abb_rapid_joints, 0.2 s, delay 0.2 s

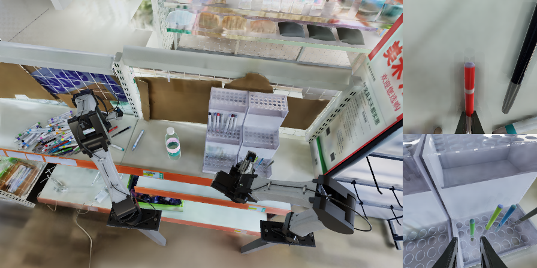R joints 70 87 46 -38 64 80, 231 -123 118, 87 -24 -43, -28 -96 -4, 27. L joints 32 138 116 -70 -1 75, 387 555 14, -3 -1 -100, -68 -73 2, 7. Camera -157 44 926, 54 3 -84, 9 -100 2
T_ROB_R: MoveAbsJ [69.7,86.8,45.6,-38.2,64.1,80.5], vmax, fine, tool0;
T_ROB_R: g_MoveTo 27.5;
T_ROB_L: MoveAbsJ [32.3,137.7,115.7,-69.6,-0.6,75.0], vmax, fine, tool0;
T_ROB_L: g_MoveTo 7.0;

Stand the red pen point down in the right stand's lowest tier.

T_ROB_R: MoveAbsJ [70.6,75.2,38.6,-27.2,62.2,63.5], vmax, fine, tool0;
T_ROB_R: g_MoveTo 33.5;
T_ROB_L: MoveAbsJ [31.9,132.4,117.3,-75.0,0.5,74.7], vmax, fine, tool0;
T_ROB_L: g_MoveTo 0.7;
